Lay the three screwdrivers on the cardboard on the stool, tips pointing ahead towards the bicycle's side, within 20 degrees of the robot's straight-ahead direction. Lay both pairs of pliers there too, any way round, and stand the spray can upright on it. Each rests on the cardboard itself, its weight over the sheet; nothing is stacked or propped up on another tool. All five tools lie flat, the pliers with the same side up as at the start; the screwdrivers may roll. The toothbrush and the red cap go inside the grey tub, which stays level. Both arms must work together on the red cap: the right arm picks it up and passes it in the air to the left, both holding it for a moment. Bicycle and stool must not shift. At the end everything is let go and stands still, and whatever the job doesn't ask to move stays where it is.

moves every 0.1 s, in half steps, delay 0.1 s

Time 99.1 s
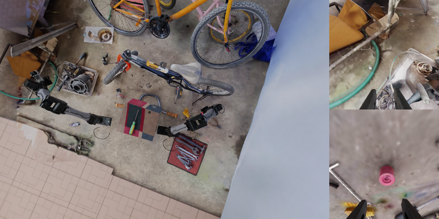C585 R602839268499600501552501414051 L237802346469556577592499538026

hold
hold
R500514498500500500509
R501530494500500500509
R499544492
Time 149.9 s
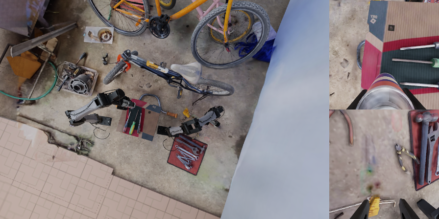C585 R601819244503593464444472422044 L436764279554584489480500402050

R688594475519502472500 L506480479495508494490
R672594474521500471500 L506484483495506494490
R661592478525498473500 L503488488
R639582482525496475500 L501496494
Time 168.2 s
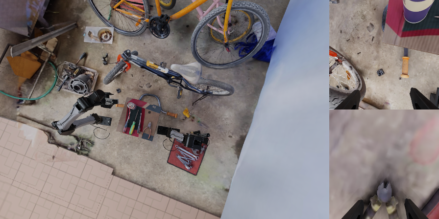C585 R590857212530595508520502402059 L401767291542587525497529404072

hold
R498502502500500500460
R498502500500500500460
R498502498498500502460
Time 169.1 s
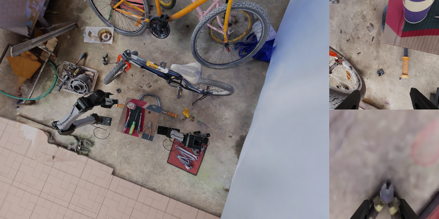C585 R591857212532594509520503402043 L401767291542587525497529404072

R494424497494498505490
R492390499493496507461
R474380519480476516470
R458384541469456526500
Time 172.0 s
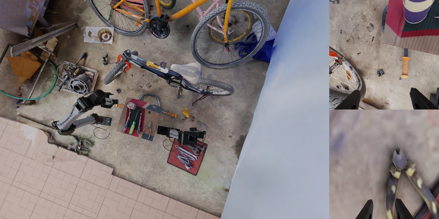C585 R579854220529596503507501400034 L401767291542587525497529404072

R494510497
R493510495
R493510495
R496506496
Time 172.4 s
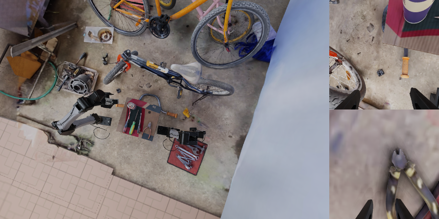C585 R578855219528596502506500400034 L401767291542587525497529404072

hold
hold
hold
hold
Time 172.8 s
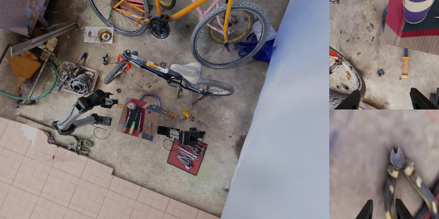C585 R578855219528596501505500400034 L401767291542587525497529404072

hold
R496504496503500506500
R491508493505504507500
R491512491505504507500
R493512489505502506500
R497510490
R503506494
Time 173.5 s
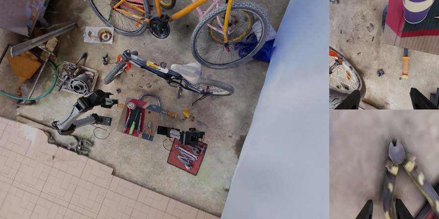C585 R576858218524597501503500400034 L401767291542587525497529404072

R508502497
R510500497
R510500497
R510500497
R510500497
R510500497
R510500497
R510500497
R510496497502498498467
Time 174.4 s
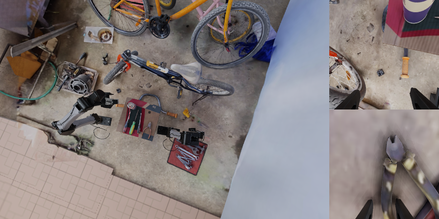C585 R576858218524597501503500400034 L401767291542587525497529404072

R510494497502498498467
R508494499502498500486
R506494499502498500486
R508490499504498500486
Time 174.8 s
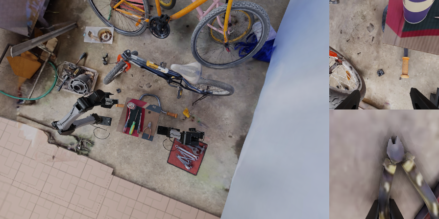C585 R576858218524597501503500400016 L401767291542587525497529404072

R508486499
R508474501
R512462503
R517444506
R525430507
R529422507501500494490
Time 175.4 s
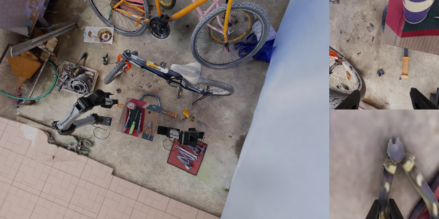C585 R575854218523597501503500400016 L401767291542587525497529404072

R525422511
R517438510
R511452507
R508466503
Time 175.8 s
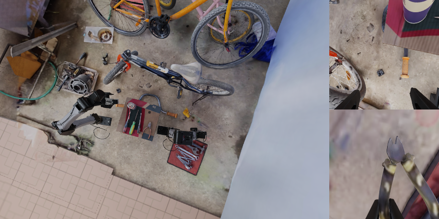C585 R577846219524597501503501400016 L401767291542587525497529404072

R510472503
R518472502
R524470499501498492490
R526470499501498492490
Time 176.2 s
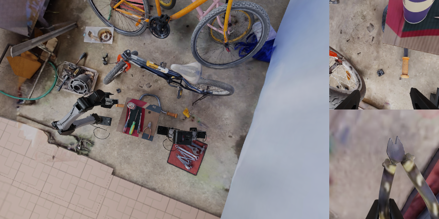C585 R575846220521598502503501400015 L401767291542587525497529404072

R528470499501498490490
R524474499501498492490
R514486500
R502496500
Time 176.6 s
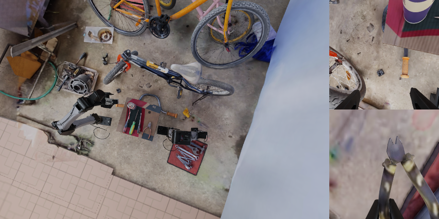C585 R579842219525597501503501400015 L401767291542587525497529404072

hold
hold
hold
hold
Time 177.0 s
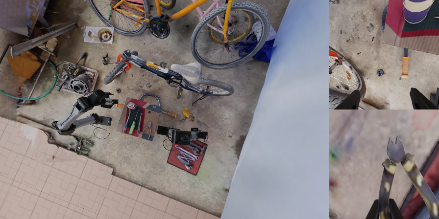C585 R578842219524597502503501400015 L401767291542587525497529404072

hold
R493486513496484504490
R485472526491470511490
R468452540484450520490
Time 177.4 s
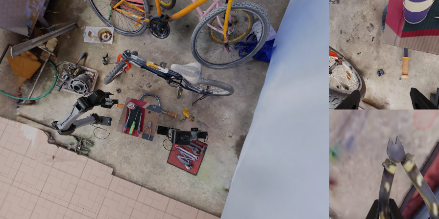C585 R578841221522597502508500400015 L401767291542587525497529404072

R451438550479434527490
R431436548478426533490
R414436542474422535490
R403440535474418537490
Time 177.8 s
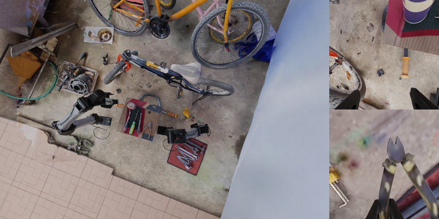C585 R575829232515599502544495410015 L401767291542587525497529404072

R401438531474416535490
R404436527477414531490
R408434527479414529490
R410432526481412524490
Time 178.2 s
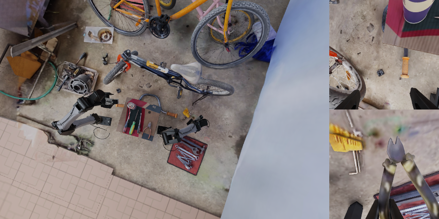C585 R564819241505600499579495439015 L401767291542587525497529404072

R412432526482412522490
R414430524486412516490
R416426524489412511490
R418422523495412507490
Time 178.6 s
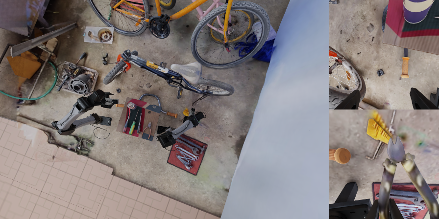C585 R553807249504600498598496482015 L401767291542587525497529404072

R418420523498414502490
R416420522504416498490
R414420520508416497490
R413422518514418496490
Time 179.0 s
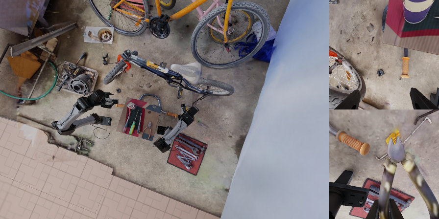C585 R543792256510599506595488527015 L401767291542587525497529404072

R411426518518418496490
R407436517520418498490
R405440515520418500490
R405448513518418502490
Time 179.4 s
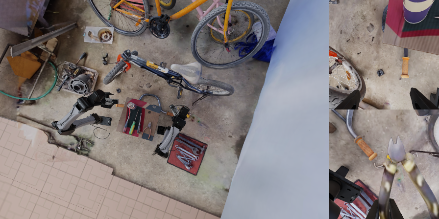C585 R529780260510597524574477563015 L401767291542587525497529404072

R407454513519416504490
R407462511517414506490
R407468511515414506490
R404474509511412507490
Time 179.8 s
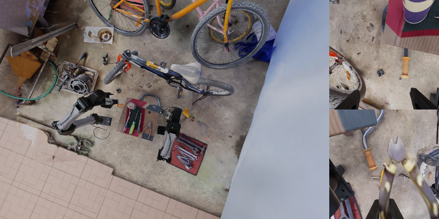C585 R516773262498594535539469586015 L401767291542587525497529404072

R404478509509412507490
R406486507505412507490
R406492505503412508490
R406502505497410506490
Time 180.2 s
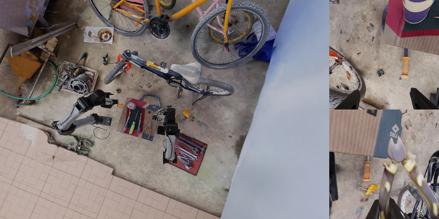C585 R502769262481592535496464593015 L401767291542587525497529404072

R404510505491410505490
R403516501488412503490
R403520497486412504490
R411526492482420500490
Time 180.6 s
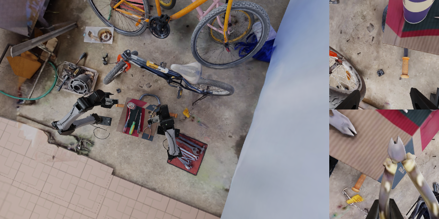C585 R488772261470594516453471583015 L401767291542587525497529404072

R418530491480428498490
R441536491473452493490
R463538492470470487490
R479532494472486485490
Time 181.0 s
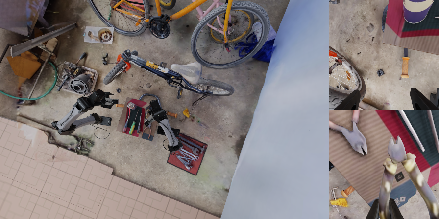C585 R478778261474596496429483568015 L401767291542587525497529404072

R489530493472494483490
R499532488476498483490
R504532485478500482490
R506530483480500486490
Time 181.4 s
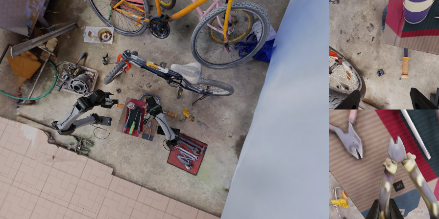C585 R476782262479597488425492566015 L401767291542587525497529404072

R508534483483502488490
R508536481483502490490
R508538481485502490490
R504534485487502491490
